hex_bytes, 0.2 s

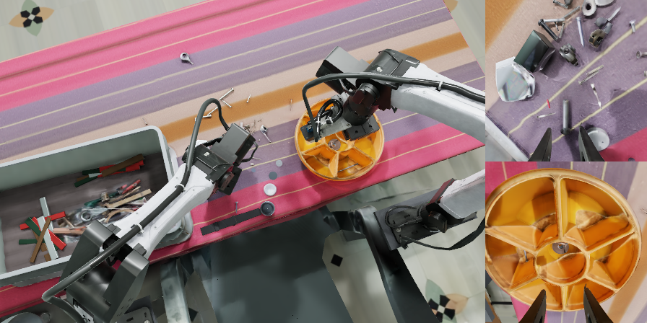R 229 800 288, 0 100 0, -38 0 93, 35. L -66 879 201, -6 97 22, 91 15 -40, 25. Camera 908, 0 97 25, 100 0 0

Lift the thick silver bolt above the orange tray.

800800800800800800A067FB7FE808800800800BCC
